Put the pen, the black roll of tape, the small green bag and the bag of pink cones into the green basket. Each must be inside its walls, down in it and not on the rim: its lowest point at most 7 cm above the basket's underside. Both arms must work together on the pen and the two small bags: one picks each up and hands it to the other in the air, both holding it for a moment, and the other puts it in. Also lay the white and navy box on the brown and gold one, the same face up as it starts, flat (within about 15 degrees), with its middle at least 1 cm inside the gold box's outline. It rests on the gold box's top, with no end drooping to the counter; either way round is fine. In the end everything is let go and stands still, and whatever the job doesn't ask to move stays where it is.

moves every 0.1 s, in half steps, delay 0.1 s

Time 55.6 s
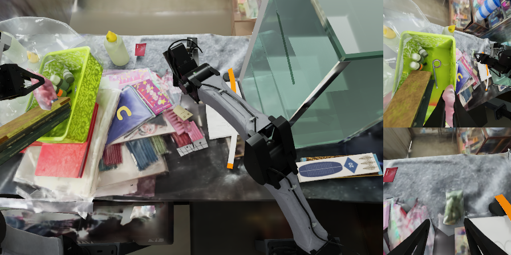C567 R503673373504573568600501493063 L410624333539574555590458491010

R532508508501508490500 L492510494492502496491
R530508506499508490500 L492512494492500496491
R530508504498508492500 L492514494492500496491
R528508505500508492500 L492514494492500496491
R528506505500508492500 L496508496494500498491
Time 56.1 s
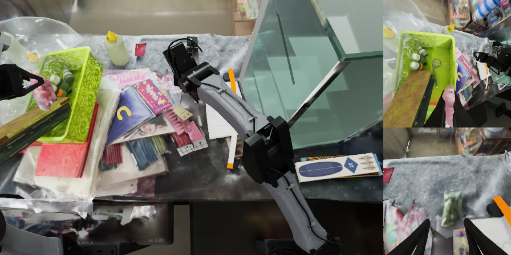C567 R504673373506573568600499492063 L409625333541574553590457492010

R526508503500508494500
R518508501498506496500
R508510498
R502510496
R498508496
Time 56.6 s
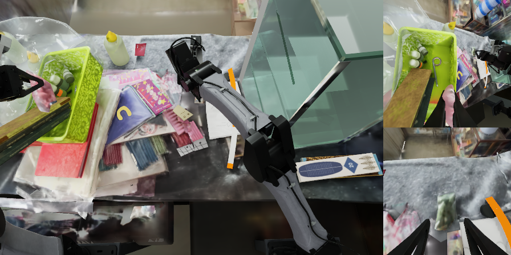C567 R508673374511573568599495489063 L409625332541575552590456492010

R496502498
R496498500
R496498500
R496498500
R496498500
R496498500
R496498500
